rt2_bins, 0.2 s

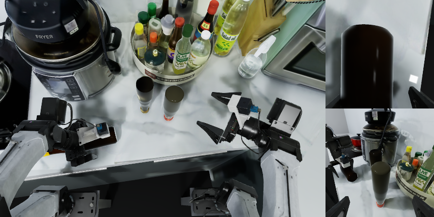R 234 -174 211, 50 86 -13, 87 -50 1, 94. L 183 176 26, 9 -41 -91, -96 -27 3, 86. Camera 2 -4 802, 37 -7 -93, -3 -100 6

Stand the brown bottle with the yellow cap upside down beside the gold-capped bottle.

0 128 128 128 128 128 128 0 132 127 130 168 138 126 21
